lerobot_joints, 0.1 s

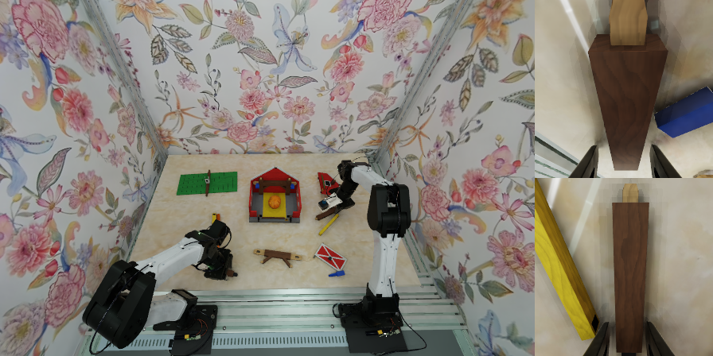R joints 1 130 101 -67 -9 -115, 410 -268 19, -9 16 -98, 90 44 -1, 28. L joints -27 73 31 -45 16 -104, 142 184 16, -6 -27 -96, 97 -22 0, 40. Camera -130 47 872, 65 -2 -76, -1 -100 1
{"right_j1.pos": 0.9, "right_j2.pos": 129.6, "right_j3.pos": 101.2, "right_j4.pos": -66.6, "right_j5.pos": -9.5, "right_j6.pos": -115.4, "right_grip.pos": 31, "left_j1.pos": -26.9, "left_j2.pos": 73.1, "left_j3.pos": 31.2, "left_j4.pos": -44.8, "left_j5.pos": 16.0, "left_j6.pos": -104.1, "left_grip.pos": 43}

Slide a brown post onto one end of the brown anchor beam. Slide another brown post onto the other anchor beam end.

{"right_j1.pos": 1.1, "right_j2.pos": 129.4, "right_j3.pos": 100.4, "right_j4.pos": -65.4, "right_j5.pos": -9.4, "right_j6.pos": -115.2, "right_grip.pos": 31, "left_j1.pos": -27.1, "left_j2.pos": 73.3, "left_j3.pos": 31.2, "left_j4.pos": -44.3, "left_j5.pos": 15.7, "left_j6.pos": -104.5, "left_grip.pos": 45}
